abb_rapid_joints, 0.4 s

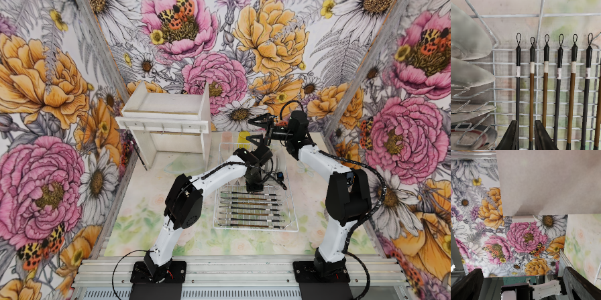R joints 13 109 87 23 -69 91, 445 -42 328, 15 99 -1, -2 0 -100, 87. L joints -50 123 113 -62 11 41, 293 -88 129, 5 -34 -94, -100 4 -6, 18. Camera -128 59 873, 65 0 -76, 0 -100 0
T_ROB_R: MoveAbsJ [12.7,109.3,86.6,22.7,-68.9,91.0], vmax, fine, tool0;
T_ROB_R: g_MoveTo 87.0;
T_ROB_L: MoveAbsJ [-49.7,123.0,112.6,-61.9,11.2,41.5], vmax, fine, tool0;
T_ROB_L: g_MoveTo 18.3;

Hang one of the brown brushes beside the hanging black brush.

T_ROB_R: MoveAbsJ [12.7,109.4,86.6,22.7,-68.9,91.0], vmax, fine, tool0;
T_ROB_R: g_MoveTo 85.9;
T_ROB_L: MoveAbsJ [-51.5,126.7,113.4,-60.1,8.6,40.2], vmax, fine, tool0;
T_ROB_L: g_MoveTo 17.3;
